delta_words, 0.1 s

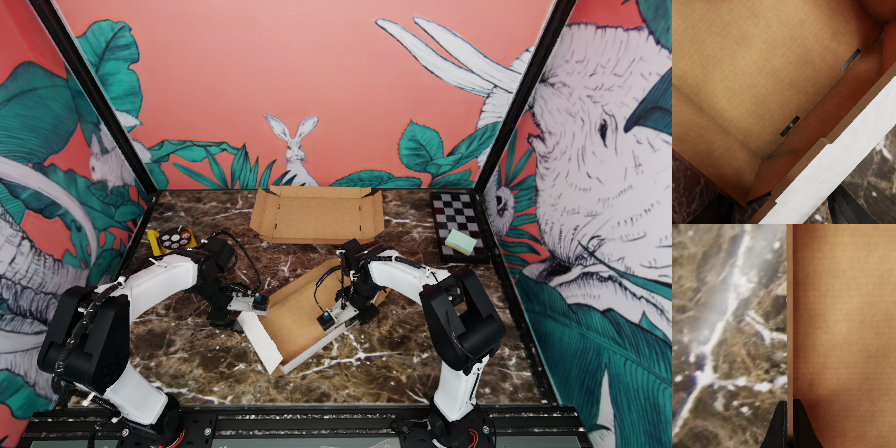R 34 830 360, -27 94 -18, -60 -1 80, 3. L -229 821 367, 36 93 -10, -18 -3 -98, 64. Camera 870, 0 77 64, 100 0 0

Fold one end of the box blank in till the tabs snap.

R right 0 tipaway 0 close 3 L right 11 up 11 away 1 tipnear 12 ccw 9 tipright 7 close 5
